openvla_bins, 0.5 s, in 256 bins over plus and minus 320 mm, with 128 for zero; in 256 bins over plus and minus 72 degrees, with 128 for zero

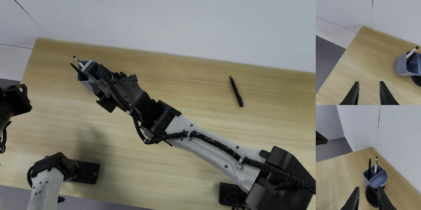R -176 -70 522, -79 -46 41, 58 -79 21, 28. L -388 -43 505, -22 -54 81, 96 -28 7, 31. Camera 701, 0 -25 -97

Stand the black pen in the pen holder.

128 128 128 128 128 128 77 128 128 128 128 128 128 85
